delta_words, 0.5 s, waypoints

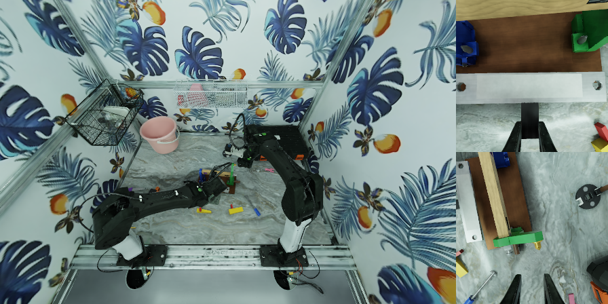R 69 642 445, -33 93 18, 34 -7 94, 25. L -77 744 318, 9 88 46, 98 -1 -19, 18. Camera 808, 0 78 63, 100 0 0

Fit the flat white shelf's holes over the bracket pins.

R open 1 L right 3 up 6 away 11 tipaway 2 tipright 1 close 18
